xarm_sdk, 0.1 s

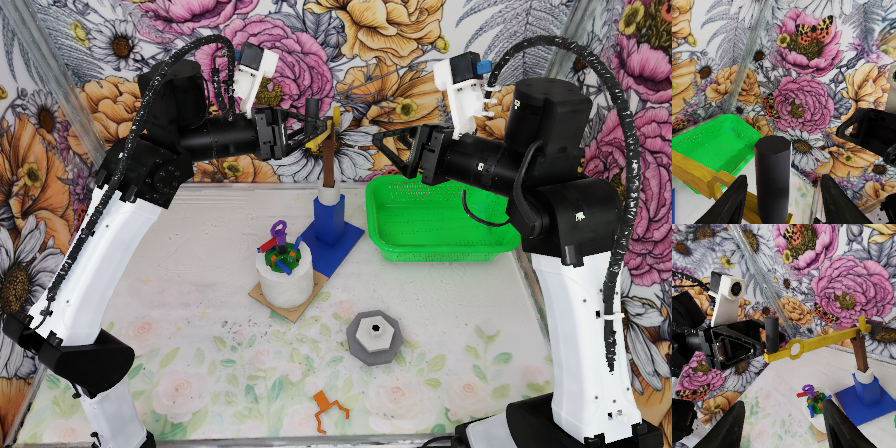R 290 -136 539, 63 75 -18, 64 -64 -43, 57. L 349 -24 517, 34 -93 -11, -80 -35 48, 53. Camera -145 -50 876, 65 -1 -76, -2 -100 0
right.set_servo_cartesian([289.6, -135.8, 539.0, -112.9, -62.1, -19.5])
right.set_gripper_position(526)
left.set_servo_cartesian([349.5, -24.3, 517.5, 102.4, -60.6, 9.4])
left.set_gripper_position(492)

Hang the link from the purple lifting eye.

right.set_servo_cartesian([289.8, -135.9, 539.0, -112.9, -62.1, -19.5])
right.set_gripper_position(531)
left.set_servo_cartesian([352.4, -23.5, 518.1, 102.1, -62.1, 10.2])
left.set_gripper_position(504)
